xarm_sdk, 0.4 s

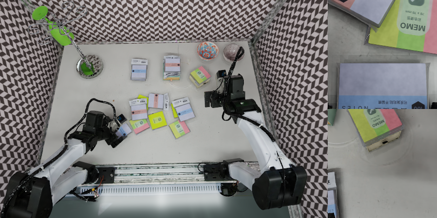R 331 -265 141, 57 7 -82, 11 -99 0, 93. L 209 194 16, 32 -42 -85, -81 -59 -2, 94. Camera 3 -25 891, 34 0 -94, -2 -100 0
right.set_servo_cartesian([330.7, -265.2, 141.5, -179.7, -34.8, 6.3])
right.set_gripper_position(839)
left.set_servo_cartesian([208.9, 194.2, 16.4, -178.5, -31.7, -55.0])
left.set_gripper_position(846)

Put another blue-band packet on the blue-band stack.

right.set_servo_cartesian([330.6, -265.0, 141.3, -179.7, -34.8, 6.3])
right.set_gripper_position(847)
left.set_servo_cartesian([209.0, 194.3, 16.4, -178.5, -31.7, -54.9])
left.set_gripper_position(612)
